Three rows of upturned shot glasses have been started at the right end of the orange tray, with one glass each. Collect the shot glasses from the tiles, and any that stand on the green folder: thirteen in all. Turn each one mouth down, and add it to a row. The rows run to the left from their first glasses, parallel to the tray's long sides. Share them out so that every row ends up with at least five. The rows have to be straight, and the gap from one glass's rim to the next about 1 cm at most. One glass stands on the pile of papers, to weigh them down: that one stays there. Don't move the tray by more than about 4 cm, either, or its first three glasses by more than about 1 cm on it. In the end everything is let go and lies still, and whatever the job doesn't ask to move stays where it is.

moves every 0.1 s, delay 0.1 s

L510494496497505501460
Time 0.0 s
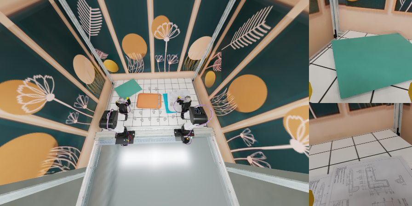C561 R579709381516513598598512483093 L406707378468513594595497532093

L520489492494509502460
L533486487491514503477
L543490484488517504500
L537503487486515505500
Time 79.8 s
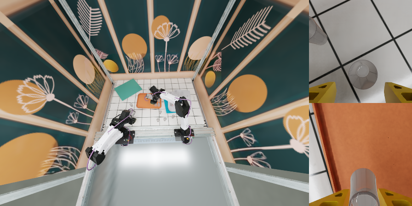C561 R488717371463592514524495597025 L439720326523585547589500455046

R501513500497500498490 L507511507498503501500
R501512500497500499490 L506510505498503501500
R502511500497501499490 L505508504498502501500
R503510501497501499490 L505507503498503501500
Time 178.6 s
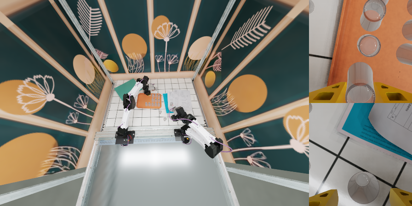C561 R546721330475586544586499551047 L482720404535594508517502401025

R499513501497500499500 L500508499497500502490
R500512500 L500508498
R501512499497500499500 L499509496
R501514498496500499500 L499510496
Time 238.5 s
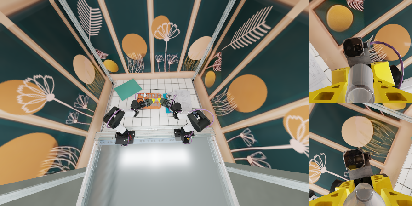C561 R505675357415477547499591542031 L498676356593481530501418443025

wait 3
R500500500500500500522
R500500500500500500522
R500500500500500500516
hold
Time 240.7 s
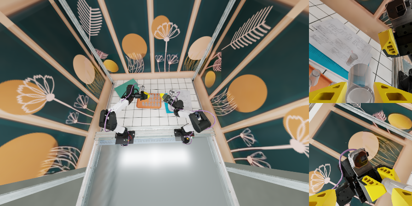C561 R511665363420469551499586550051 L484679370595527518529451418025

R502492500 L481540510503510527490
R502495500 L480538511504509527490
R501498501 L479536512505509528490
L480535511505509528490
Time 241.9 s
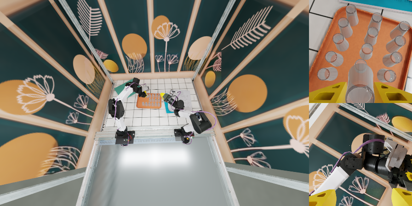C561 R511663363421467551498585552051 L474699387559579518528501404025

L492525501500505516490
L494524500499505514490
L493523499498504512490
L494521499498504511490
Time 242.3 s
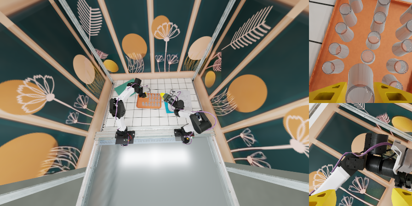C561 R511663363421467551498585552051 L473703388549585520524509403025

L495520498498504511490
L496521498498504511490
L496520497497503509490
L496517497497502507490
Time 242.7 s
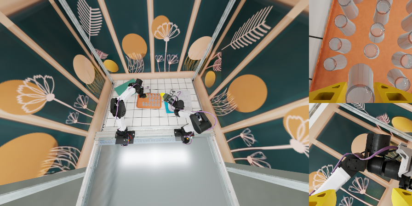C561 R512663363421467551498585552051 L473706388543588521520514403025

L496515497496502505490
L497514497495501504490
L498514496495501503490
L498514496495501502490
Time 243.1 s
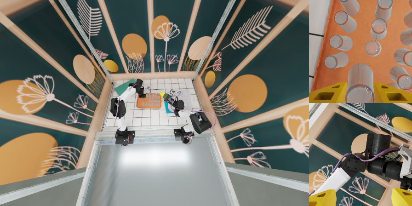C561 R512663363421467551498585552051 L472707389539589522519516403025

L498511496495501502490
L498507496496501501490
L499503496497501501490
L499499498
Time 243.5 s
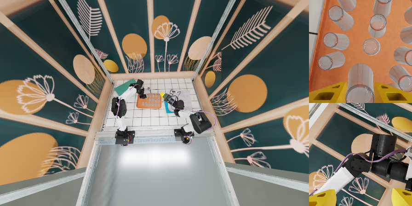C561 R512663363421467551498585552051 L472710388538590519518513403025

L500497499
hold
hold
hold
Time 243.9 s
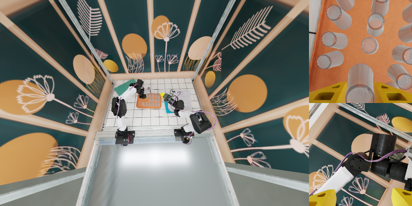C561 R512663363421467551498585552051 L472710388538591519517513402025

hold
hold
L502513501497500501490
L503523502494500502490
L503528502493500503490
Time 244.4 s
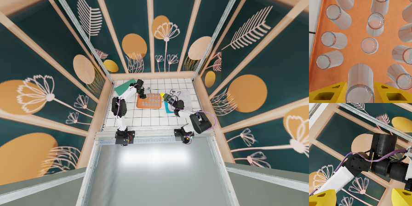C561 R512663363421467551498585552051 L472711388537591518517512402025

L502527500493500503490
L502520499495500502490
L503514500496500501490
L503512500497500501490
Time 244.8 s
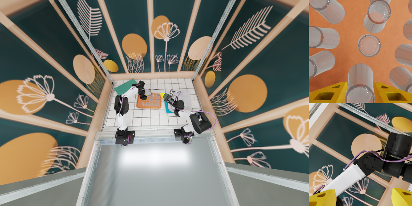C561 R512663363421467551498585552051 L472720389535593511517505402025

L503508499
L502508498
L502507498498500501490
L502510498
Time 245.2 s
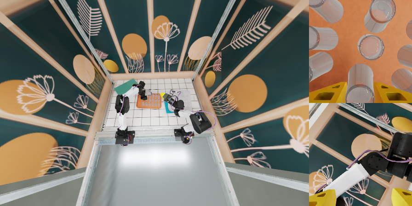C561 R512663363421466551498585552051 L472722389534594509517504402025

L503512499497500501490
L503511499497500501490
L503508499
L502504498
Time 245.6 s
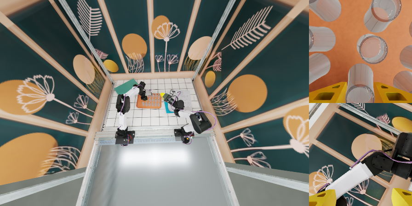C561 R512663363421466551498585552051 L473725389533594507517501401025

L502501498
L501501498
L501501498
L501501497
L501502497
L501502497
L500502498
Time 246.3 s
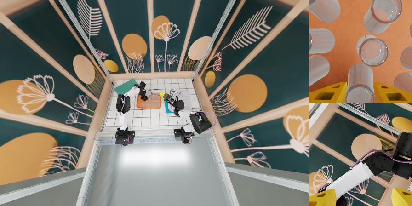C561 R512663363421466551498585552051 L473726389533594507516501401025

L499501498
L499501499
L499501499
hold
hold
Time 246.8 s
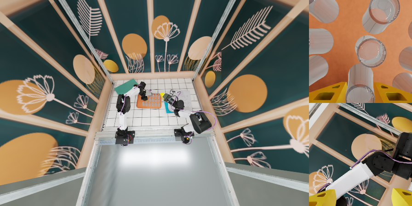C561 R512663363421466551498585552051 L473726389533594506516501401025

hold
L500501500500500500520
L500501500500500500520
L499501500500500500516
hold
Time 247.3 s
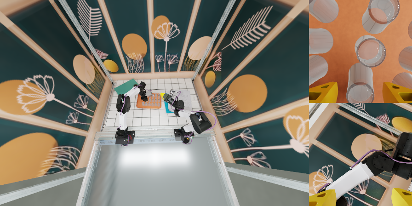C561 R512663363421466551498585552051 L473726389533594506516501401043

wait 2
L500487500503500499500
L500473500506500498500
L495457502508497497500
L489441504510493497500
L478432509512491496500
L468431514513489496500
